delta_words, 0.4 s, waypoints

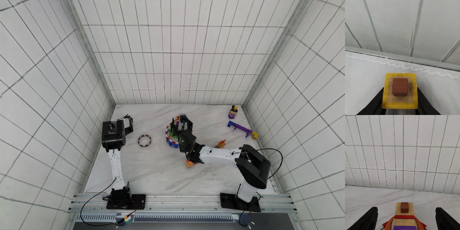R 45 627 500, -11 0 99, 99 1 11, 73. L -445 873 509, -85 50 -17, -19 0 98, 31. Camera 893, 0 76 65, 100 0 0

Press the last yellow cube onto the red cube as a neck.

R right 9 up 8 near 8 tipnear 3 ccw 5 tipright 3 open 1 L right 6 up 36 away 3 cw 1 tipright 1 close 31
